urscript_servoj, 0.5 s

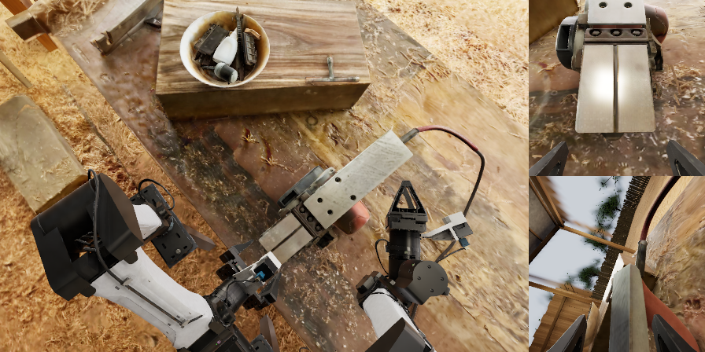R joints 5 117 45 76 -39 74, 467 -79 166, 71 70 6, 27 -19 -94, 60. L joints -89 97 49 -52 -56 -92, 145 -2 83, 83 11 -55, 4 -99 -14, 93. Camera 130 -3 748, 20 22 -95, 78 -63 2
servoj([0.0956, 2.0397, 0.7917, 1.3293, -0.6812, 1.2890]) # right
rq_move(92) # right
servoj([-1.5497, 1.6872, 0.8619, -0.9087, -0.9719, -1.6088]) # left
rq_move(5) # left

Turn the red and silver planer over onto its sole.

servoj([0.1119, 2.0929, 0.8021, 1.3305, -0.6633, 1.3095]) # right
rq_move(89) # right
servoj([-1.5423, 1.6658, 0.8710, -0.9368, -1.0285, -1.5931]) # left
rq_move(4) # left
